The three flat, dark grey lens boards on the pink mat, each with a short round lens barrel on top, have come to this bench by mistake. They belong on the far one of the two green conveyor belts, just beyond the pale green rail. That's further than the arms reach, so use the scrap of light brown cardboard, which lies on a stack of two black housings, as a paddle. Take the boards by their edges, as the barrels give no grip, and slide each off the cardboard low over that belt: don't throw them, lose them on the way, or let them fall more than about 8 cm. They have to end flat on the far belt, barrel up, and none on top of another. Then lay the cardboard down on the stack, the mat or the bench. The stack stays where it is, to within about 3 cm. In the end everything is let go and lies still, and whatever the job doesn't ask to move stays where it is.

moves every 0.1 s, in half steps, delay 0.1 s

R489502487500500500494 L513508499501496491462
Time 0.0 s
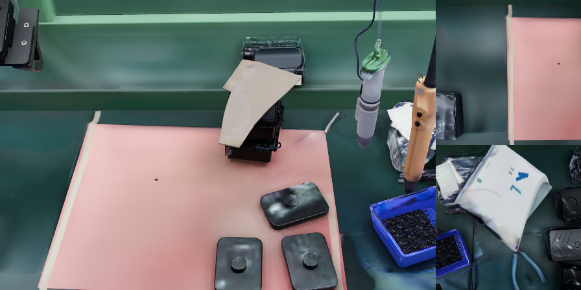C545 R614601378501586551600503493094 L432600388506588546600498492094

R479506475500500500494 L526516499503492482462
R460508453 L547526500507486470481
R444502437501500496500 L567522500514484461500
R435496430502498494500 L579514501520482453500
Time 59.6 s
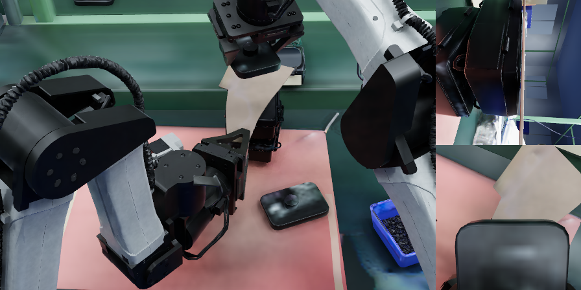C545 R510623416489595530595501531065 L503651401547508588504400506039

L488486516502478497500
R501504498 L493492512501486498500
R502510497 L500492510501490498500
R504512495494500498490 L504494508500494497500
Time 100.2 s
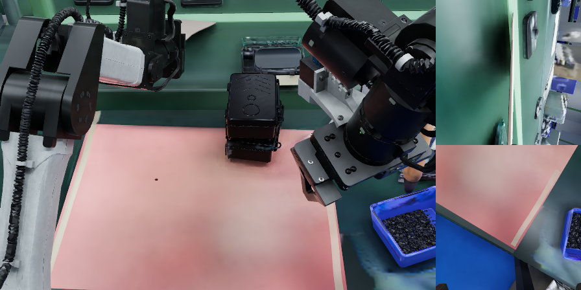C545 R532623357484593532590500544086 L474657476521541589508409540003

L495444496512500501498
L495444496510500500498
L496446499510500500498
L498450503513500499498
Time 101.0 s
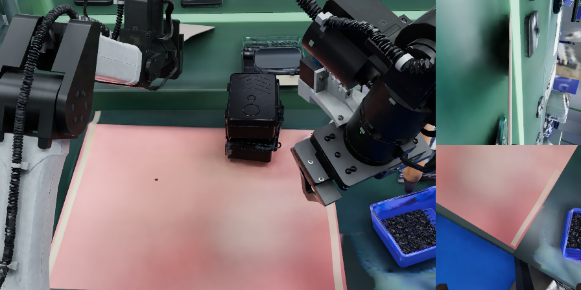C545 R532623357484593532590500544086 L474656474521543588509410542002

L501462513514500498498
L501462513514500498498
L502462511512500497498
L502464511512500497498
L502464511512500497498
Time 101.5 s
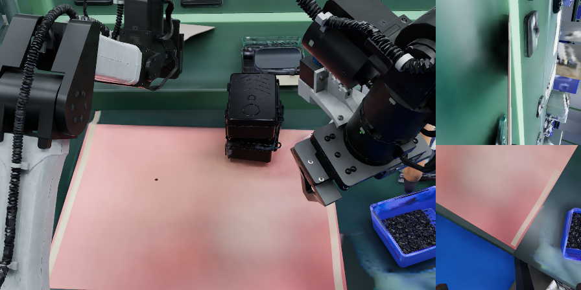C545 R532623357484593532590500544086 L474655474521542588509409541002

L502468511511500498498
L502470511511500498498
L500476510508500499498
L500480507507500498498
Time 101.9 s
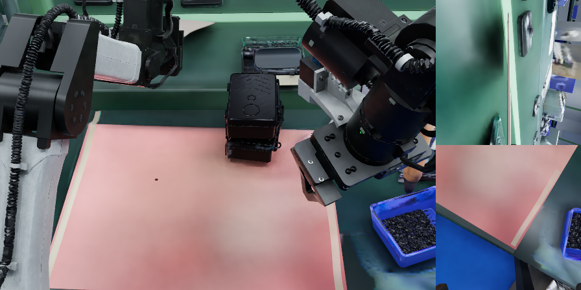C545 R532623357484593532590500544086 L474653475521540589509408539002

L501486506
L502490504
L500494503
L500496503
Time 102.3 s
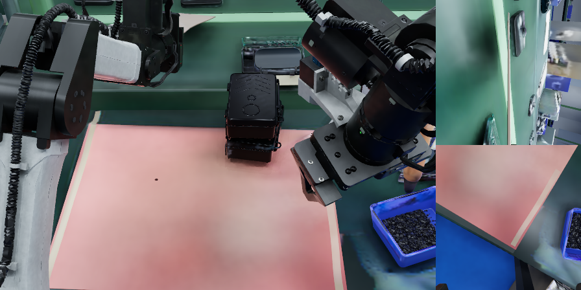C545 R532623357484593532590500544086 L474652475522538590509407537002

hold
hold
hold
L500504500
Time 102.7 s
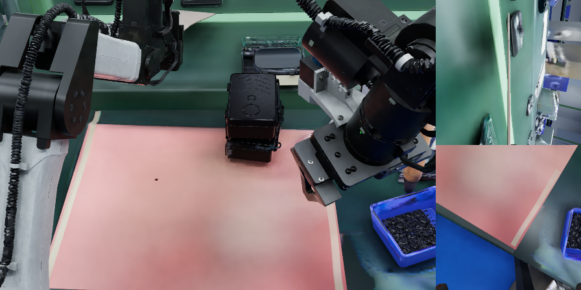C545 R532623357484593532590500544086 L474651476522537590508407536002

L500504500
hold
L498504499
L500506497
L501506498
L498498472503500500498
L493490445510500497498
L487482419515498496498
L489474413521498495498
L495466415524498495498
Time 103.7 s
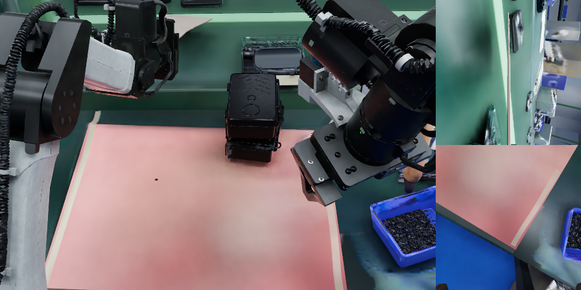C545 R532623357484593532590500544086 L472650467522535591508406534002

L501474441521498495498
L498474442521496495498
L492478432521494495498
L485482415521494495498
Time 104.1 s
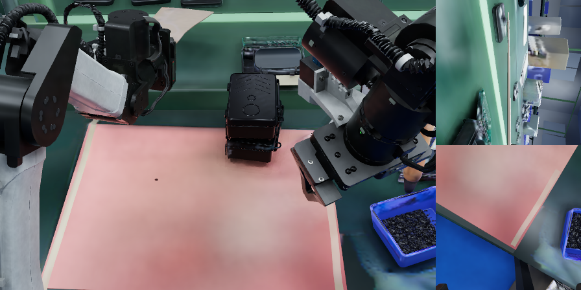C545 R532623357484593532590500544086 L472645456524525594506403524002

L488482435518494496498
L489476437521492495498
L486476431521492495498
L485480412521492495498
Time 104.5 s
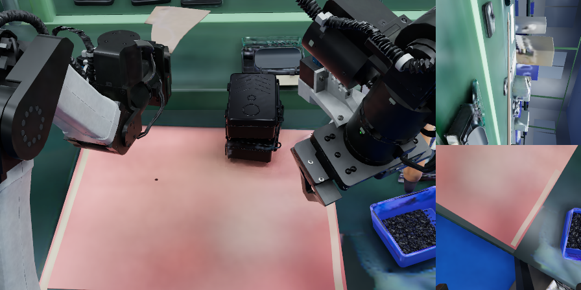C545 R532623357484593532590500544086 L471641445524516596504401516002

L487482433516492495498
L488478435518494496498
L487480429519494494498
L489486410518494496498
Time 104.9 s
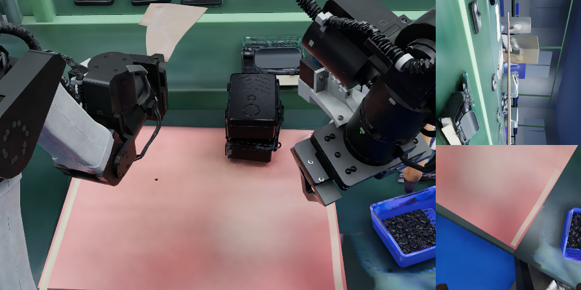C545 R532623357484593532590500544086 L470637435524507597502400507002

L490490433515494496498
L514492441510500497498
L532500442506504499498
L551512431502508501498
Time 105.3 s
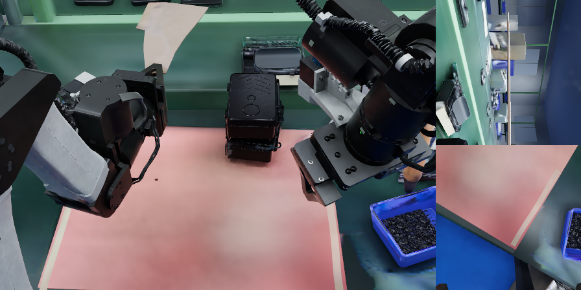C545 R532623357484593532590500544086 L472634424525500597499400500002

L535518449
L533522455496504502498
L537524456495506504498
L554528443492510504498
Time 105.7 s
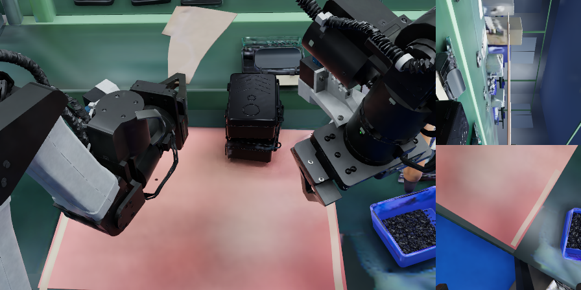C545 R532623357484593532590500544086 L481633417533498594499400498002

L540530455492508504498
L537536456491506506498
L540542455490506507498
L548546448490510507498
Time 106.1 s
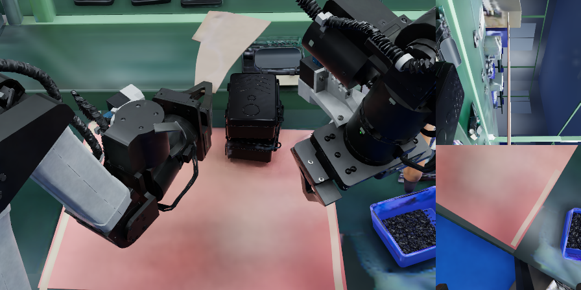C545 R532623357484593532590500544086 L491632410541497591498400498002

L539558457489508509498
L522568469489502509498
L506568482489498509498
L498580486486496509498
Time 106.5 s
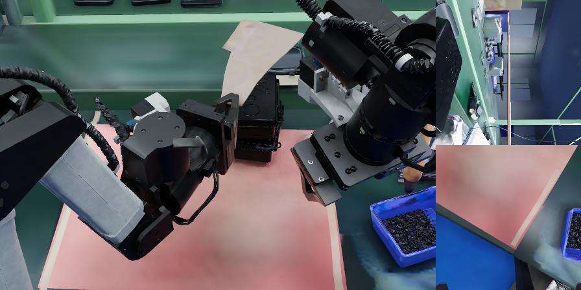C545 R532623357484593532590500544086 L500633404548497588498400498002

L491580491487494508498
L491580491489494509498
L490572490489496509498
L488564489490496507498
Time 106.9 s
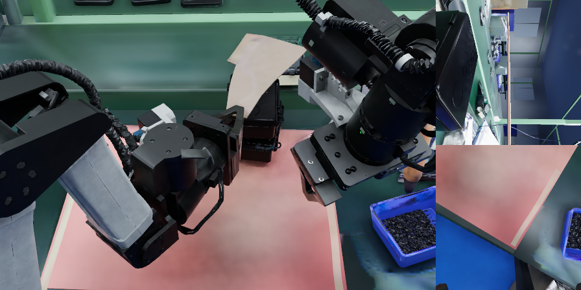C545 R532623357484593532590500544086 L501638404548500588499400500002

L488560489491496506498
L490566490490496507498
L488570489489496509498
L488568489489496509498
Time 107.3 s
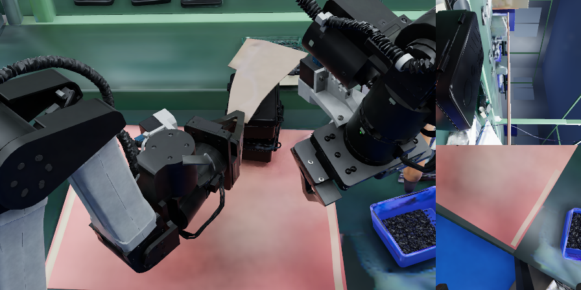C545 R532623357484593532590500544086 L502641404548499588499400500002

L488564489489496509498
L488560489489496509498
L487554488490496507498
L485552489490496507498
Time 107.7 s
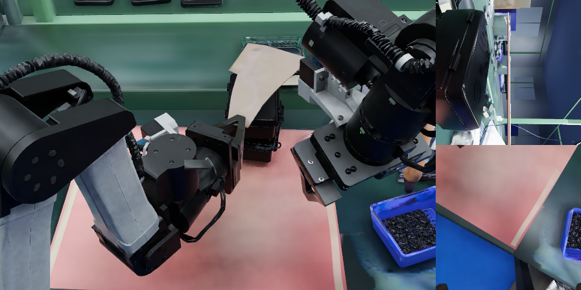C545 R532623357484593532590500544086 L502642404548500588499400500002

L485554489489496509498
L485556489489496509498
L489546492490496507498
L494526495494496505498
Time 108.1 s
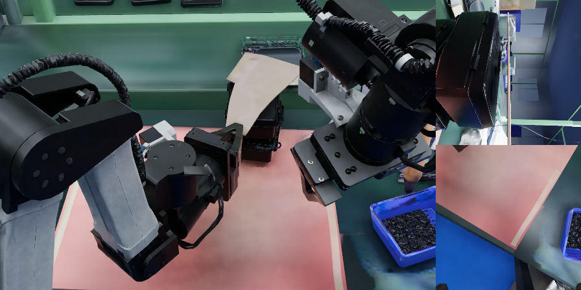C545 R532623357484593532590500544086 L501647403547503588502400503002

L497510498
L496510499
L496508499
L497508500
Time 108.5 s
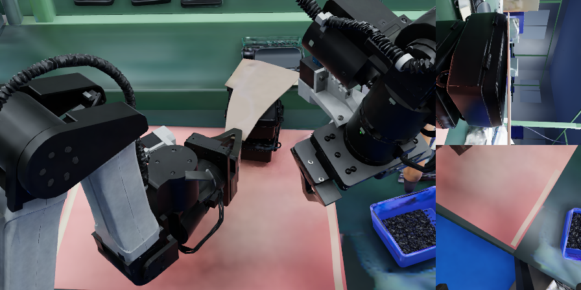C545 R532623357484593532590500544086 L500648403546504589502400504002

L497508500
L497508500
L497508500
L497508500
L497508500
L498508499
L498508499497500500540
L497508500497500500540
L502502501500500500540
L505490504502502497519
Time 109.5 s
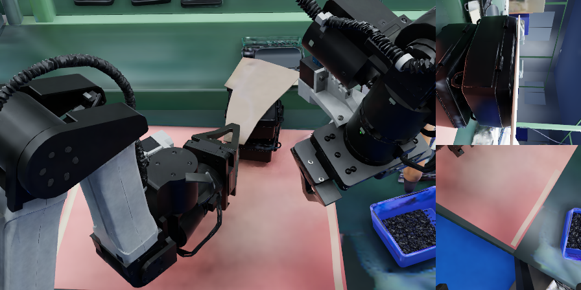C545 R532623357484593532590500544086 L499650402545507589504400506044

L505488504502502497511
L506488502
L506488502
L506488502
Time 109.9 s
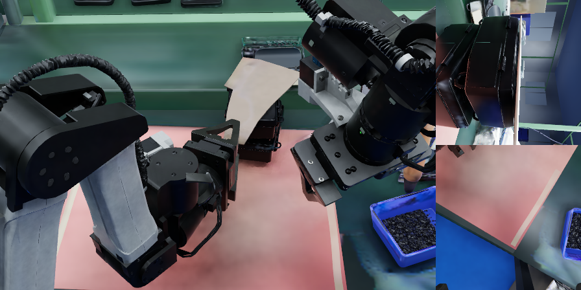C545 R532623357484593532590500544086 L499650402545508589504400507059

L506488502
L495490479498502499500
L483490455494502501500
L469482440490502503500
L465476440489500505500
L465480452490498507500
L470500466489496509500
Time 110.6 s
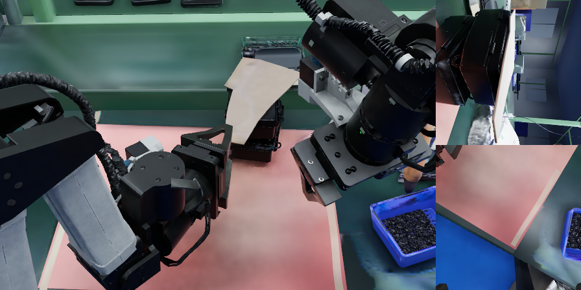C545 R532623357484593532590500544086 L496645395547509588503400509059

L464506464482496514500
L457498457478496516500
L464496464483496513500
L475518477486496512500
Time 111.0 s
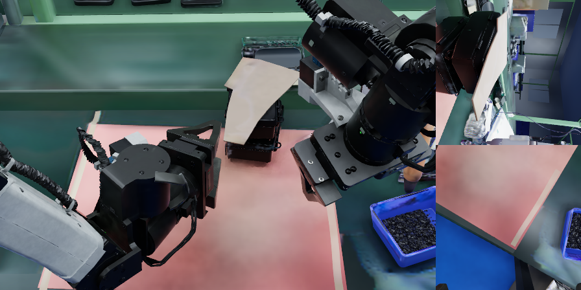C545 R532623357484593532590500544086 L492637390547511587503401511059

L484558488481498519500
L489552492485498517500
L490536493492498511500
L492526494494498508500
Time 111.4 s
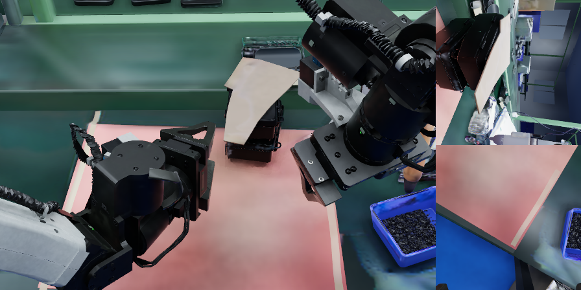C545 R532623357484593532590500544086 L491639388546517587507401516059

L492520494496498505500
L495514496
L497506498
hold
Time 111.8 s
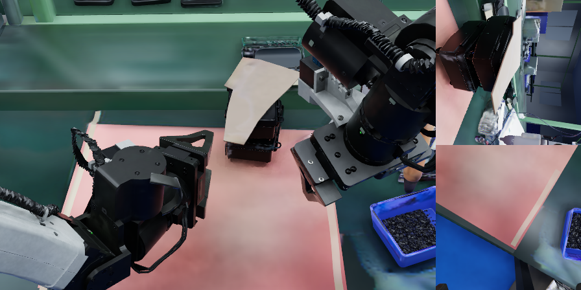C545 R532623357484593532590500544086 L490642387545521587510402518059

L500494500
L502494501
L502494501
L502494501
L502494501
L502494501
L502496501
L502496501
L502496501
L502496501
L502496501
L502496501
L500496500
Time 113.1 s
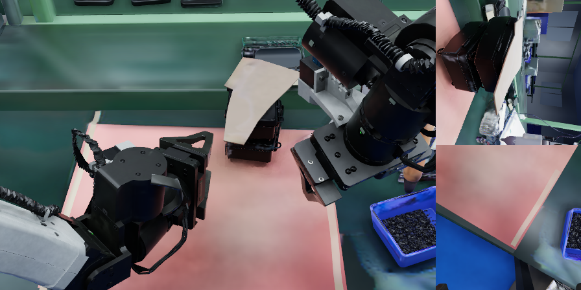C545 R532623357484593532590500544086 L490642387545521587510402518059

hold
hold
hold
hold
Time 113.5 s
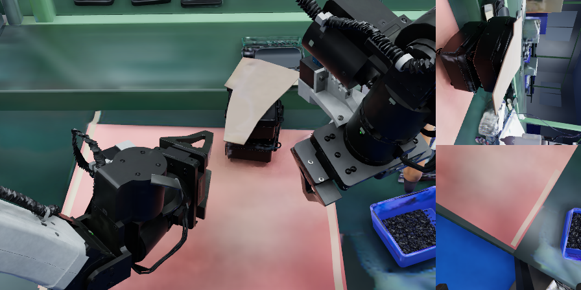C545 R532623357484593532590500544086 L490642388545520587509402518059

hold
hold
hold
hold
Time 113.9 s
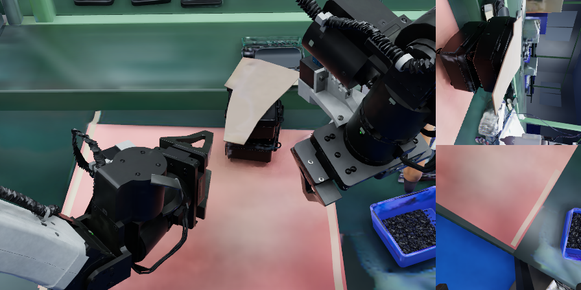C545 R532623357484593532590500544086 L490642388545520587509402518059

done
